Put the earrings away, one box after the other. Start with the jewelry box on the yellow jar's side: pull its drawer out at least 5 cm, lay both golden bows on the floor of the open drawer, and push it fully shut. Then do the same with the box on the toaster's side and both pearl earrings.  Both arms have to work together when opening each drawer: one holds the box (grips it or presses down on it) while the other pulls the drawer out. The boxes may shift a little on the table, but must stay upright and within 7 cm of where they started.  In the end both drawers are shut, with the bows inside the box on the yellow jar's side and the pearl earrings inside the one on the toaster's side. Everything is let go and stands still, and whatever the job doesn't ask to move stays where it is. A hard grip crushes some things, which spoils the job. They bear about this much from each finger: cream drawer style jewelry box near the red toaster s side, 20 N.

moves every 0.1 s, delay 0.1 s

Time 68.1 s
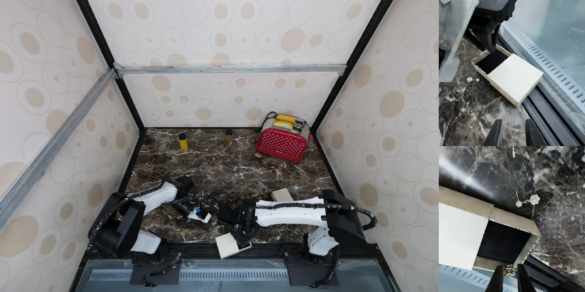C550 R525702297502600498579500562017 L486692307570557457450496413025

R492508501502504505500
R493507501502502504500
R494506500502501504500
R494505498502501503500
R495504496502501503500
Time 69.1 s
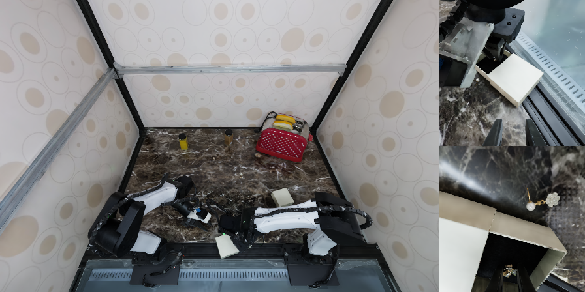C550 R524709294499600498581502558017 L486692307570557457450496413025

R496495501
R497495501
R497495502
R497496502
R497496502
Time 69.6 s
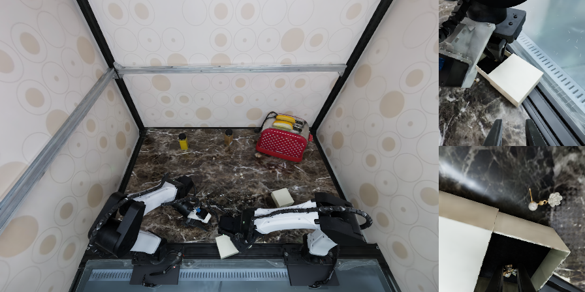C550 R524710294499600499582501558017 L486692307570557457450496413025

R497496501
R497496501
R498497501
R498498501
R498499500
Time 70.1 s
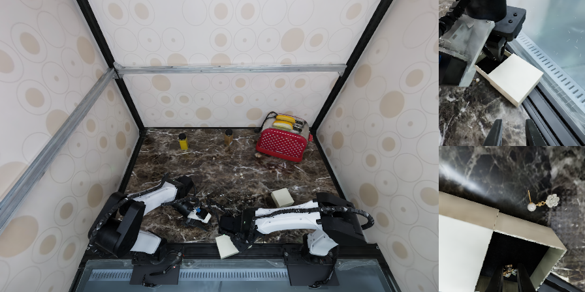C550 R524709294498600500582502558017 L486692307570557457450496413025

hold
hold
R499499500500500500514
R499500500500500500507
hold
hold
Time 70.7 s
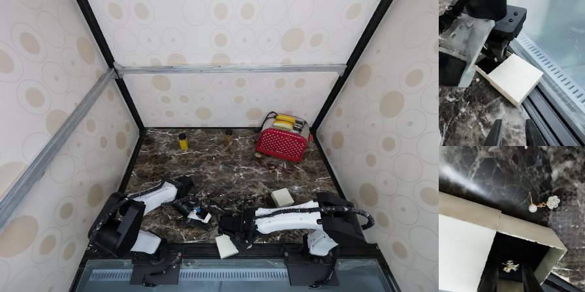C550 R523708294497600500582502558025 L486692307570557457450496413025

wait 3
R501497500
R501494500
R501491500
R502489500
R503486499
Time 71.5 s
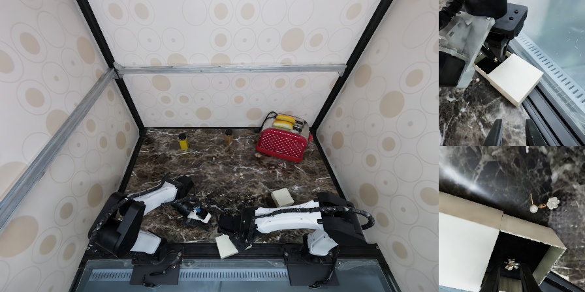C550 R522707295497600500582502558024 L486692307570557457450496413025

R504484499
R503477503501500500500
R503471507502500500500
R496474532504500502500
R490481556506500503500
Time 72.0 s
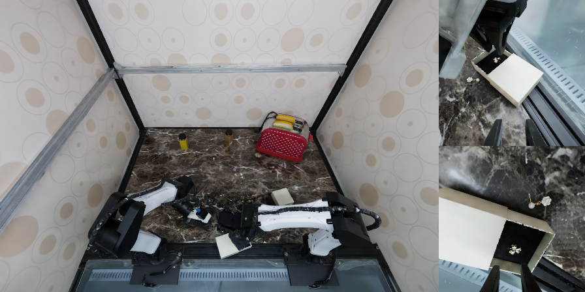C550 R521699296494600501581504558024 L486692307570557457450496413025

R487491577508499503500
R484499583510496503500
R481504582510494502500
R477504582510493504500
R473503584510493506500
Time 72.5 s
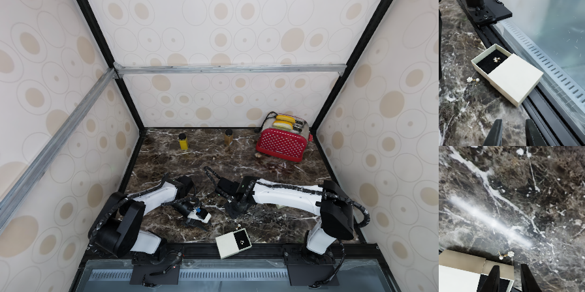C550 R515695325489599511584503554024 L486692307570557457450496413025

R473503585511493507500
R473503585511494506500
R473504585511494506500
R473504586510494506500
R474504585510495507500
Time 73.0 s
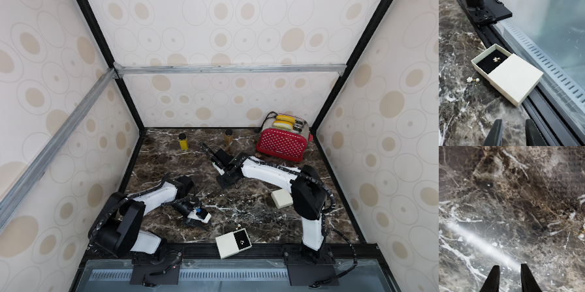C550 R505695359481595524583503556024 L486692307570557457450496413025

R474506585509495507500
R474508583509495507500
R475518579509495507500
R478528573508495506500
R484533556505495505500
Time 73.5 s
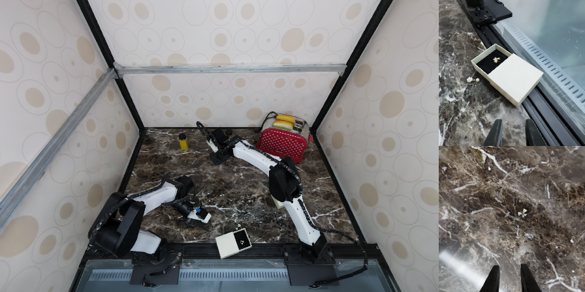C550 R496696394472588538582502557024 L486692307570557457450496413025

R487531543504496504500
R493521523502496503500
R495511512501496502500
R497506506500497502500
R497506506500497502500
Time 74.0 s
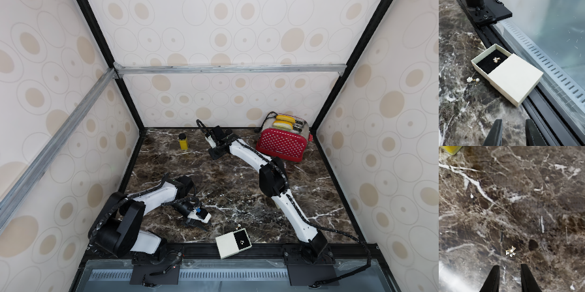C550 R492703407469586541581501558024 L486692307570557457450496413025

R499511504
R500514502
R501513503
R501508503
R500502503
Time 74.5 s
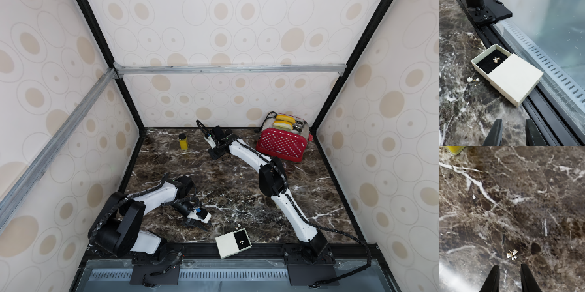C550 R492705407467586540580503560024 L486692307570557457450496413025

R499499502
R499499501
hold
hold
hold
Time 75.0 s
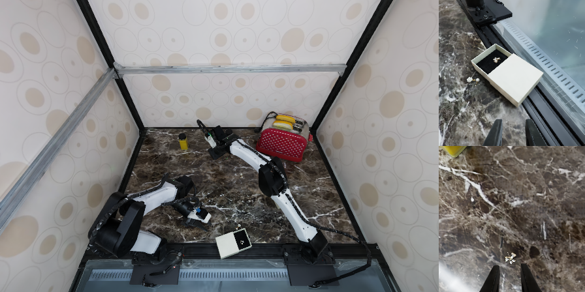C550 R492705408466585540580503560024 L486692307570557457450496413025

hold
hold
hold
hold
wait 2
R500509500500501499512
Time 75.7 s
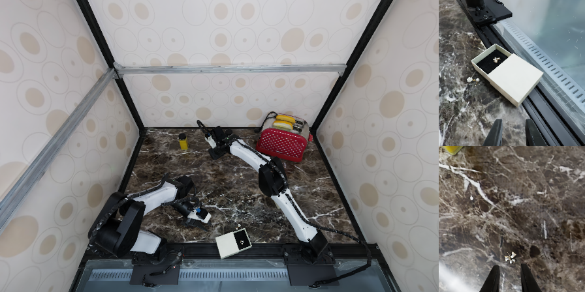C550 R492705408467585540580503560024 L486692307570557457450496413025

R499519501499501499512
R499525501499501499507
R499528502
R499527501
R499523502
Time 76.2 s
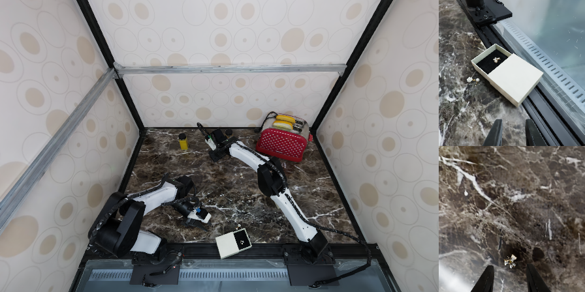C550 R492711408467586539580503560035 L486692307570557457450496413025

R498514502
R498509502
R498506502
R499506501
R500507500
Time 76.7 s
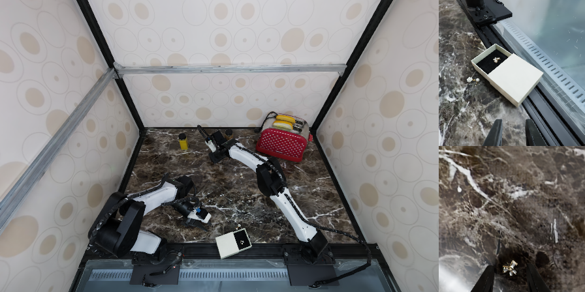C550 R492714408467586539580503560035 L486692307570557457450496413025

R500507500
R500507500
R501506500
R500503500
hold
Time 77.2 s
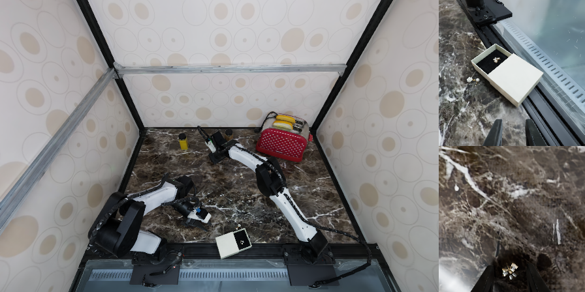C550 R492715408467586539580503560035 L486692307570557457450496413025

hold
R501501500500500500475
R501501500500500500475
R501501500500500499488
hold
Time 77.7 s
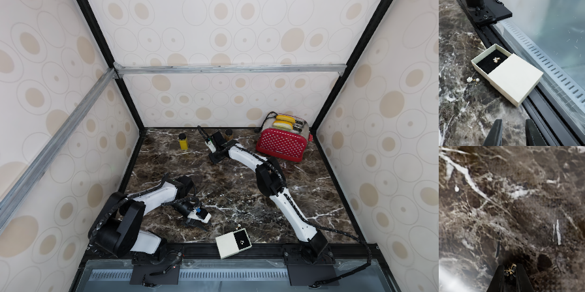C550 R492715408467586539580503560014 L486692307570557457450496413025

hold
hold
hold
R501501500500500499507
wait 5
R501486499
R501471499
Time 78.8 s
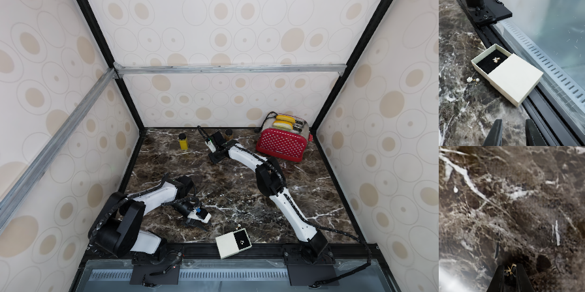C550 R492715408467586540580503560014 L486692307570557457450496413025

R505454482
R508439467
R516442443
R511435432505500506500
R507442427508500509500
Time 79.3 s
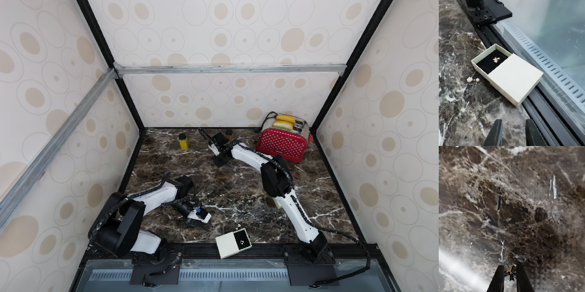C550 R500710394476592532580501559014 L486692307570557457450496413025

R505453430509500511500
R508466432508502510500
R510473432507503510500
R510473431508503510500
R511473430508503510500
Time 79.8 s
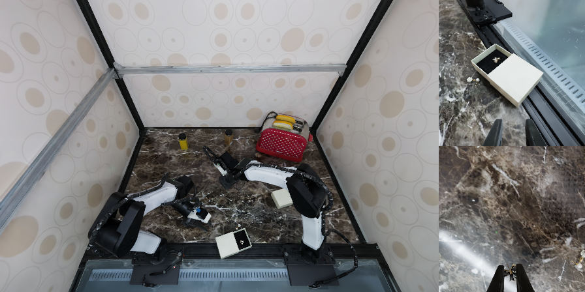C550 R508703360475591532579500561014 L486692307570557457450496413025

R511473430507503510500
R513476430506504510500
R516481429505505509500
R518484428503506508500
R518487437502507507500
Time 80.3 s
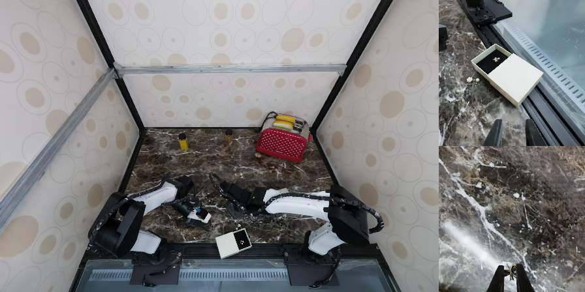C550 R514699327471589535577499564014 L486692307570557457450496413025

R519490445502507506500
R520494454501508506500
R520496457501508505500
R517503466501508505500
R514510473501507505500
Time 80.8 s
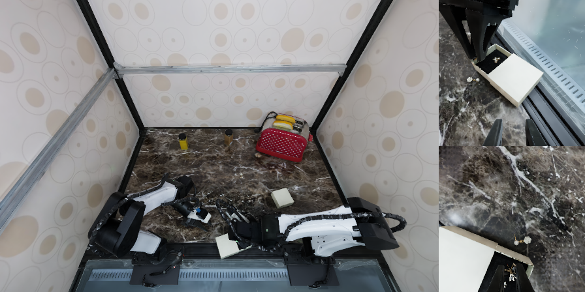C550 R520699303470588536577500564014 L486692307570557457450496413025

R511513487501507505500
R505513496501506505500
R498508502501505507500
R496507502501503507500
R495504502501502507500
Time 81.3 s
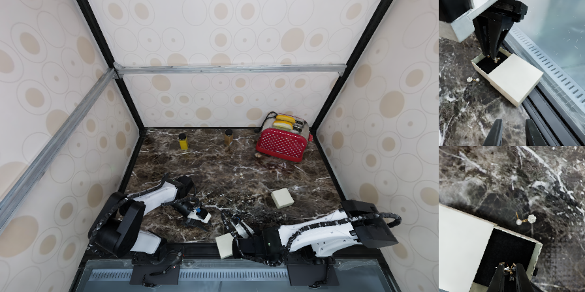C550 R524706297472588538580499561014 L486692307570557457450496413025

R495502503501502506500
R494501504500502505500
R495502505500501505500
R496502506500501505500
R497503506500501504500
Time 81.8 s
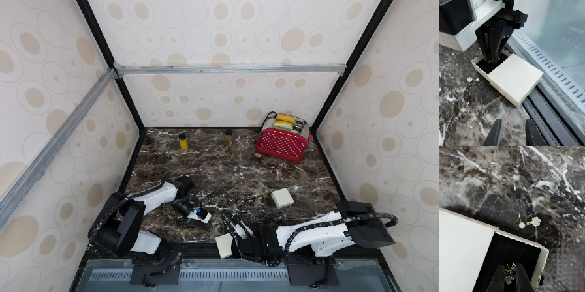C550 R523708298471588539580500560014 L486692307570557457450496413025

R497501504500500504500
R497499501500499504500
R498497500500499504500
R498497500500499504500
R499497500500499503500
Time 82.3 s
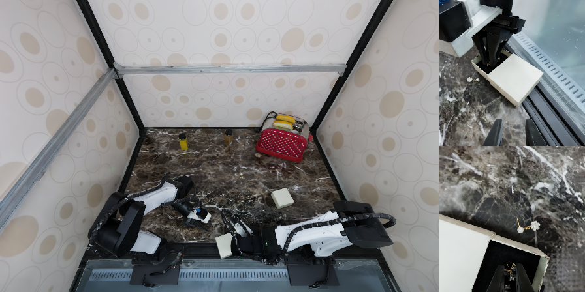C550 R522710299471587539581500559014 L486692307570557457450496413025

R499497500500499503500
R499496500500499503500
R498495500500499503500
R498496500
R498498500
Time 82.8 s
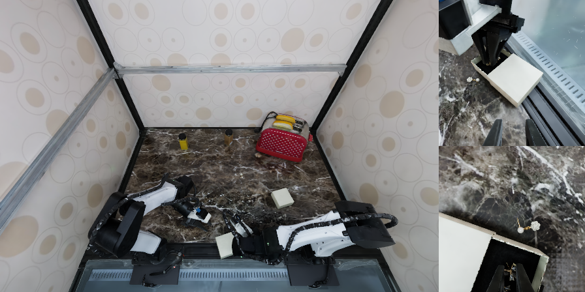C550 R522709299469587539580502560014 L486692307570557457450496413025

hold
hold
hold
R501500500500500500514 L509504492500504499500
R501500500500500500507 L518507484500508499500
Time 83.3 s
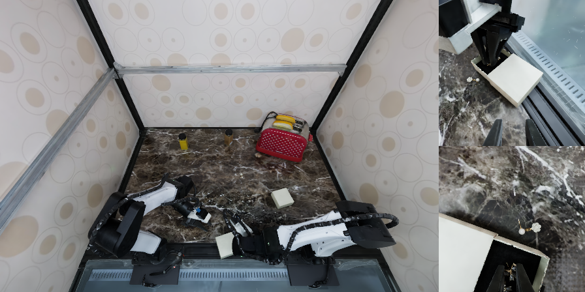C550 R522709299468586539580502560017 L486692307570557457450496413025

R500497500 L533513471500514499500
R500494500 L543516466501516498500
R500492500 L542519474500513496500
R500490500 L537520486500507493500
R499488500 L525517500501501494500
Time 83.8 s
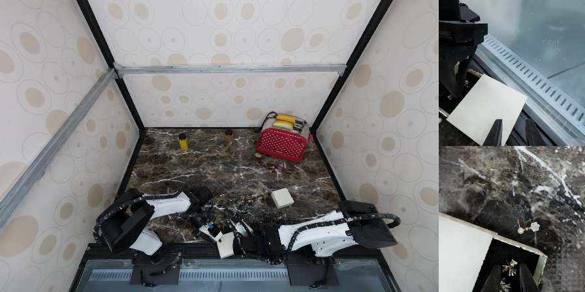C550 R522708299468586539580503560022 L496699293557557441432493427025

R498485500 L515513504502499495500
R497479499500498501500 L509508507504498497500
R497476499500497501500 L503509505504499500500
R497473501502486507500 L501509504504499501500
R496473502503477512500 L501509503504500502500
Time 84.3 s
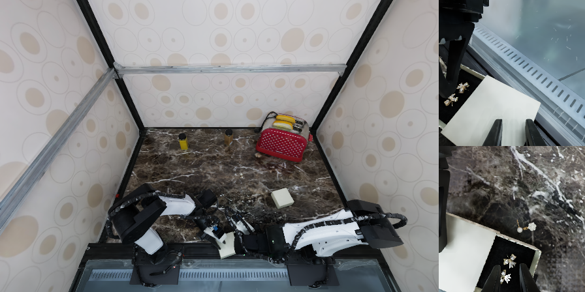C550 R522702299465585538579504562022 L500703293559556441432494427025

R507483503505469511500 L501508503504500502500
R515495501506463508500 L500508503504500502500
R516504484500456507500 L500508504504499502500
R514506467493450508500 L500508504504499502500
R507501466494452510500 L500508504504500502500
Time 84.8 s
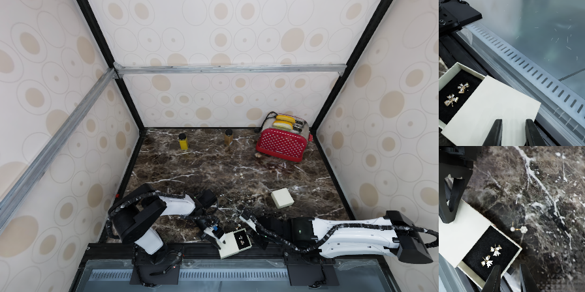C550 R530699302443579525553512584022 L500703293559555441432494427025

R506498473497457512500 L500508503504500502500
R505498481501462512500 L500507503503500502500
R504498485504465513500 L499507503503500502500
R500501490507467513500 L498507503503499503500
R498503494509470514500 L498507503503499503500
